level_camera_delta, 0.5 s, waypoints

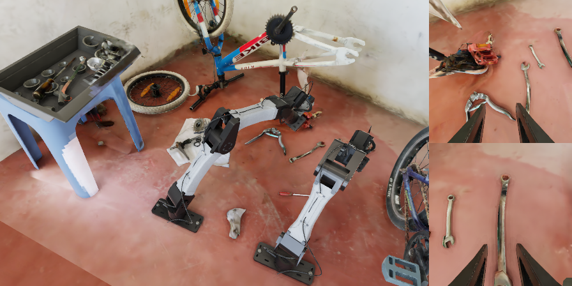R 599 938 783, 50 73 47, 68 0 -73, 45. L 350 821 906, 50 71 49, 59 13 -80, 45. Camera 983, 0 72 69, 100 1 0

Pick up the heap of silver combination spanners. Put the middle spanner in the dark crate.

R500500500500500500501 L580622467487506492501
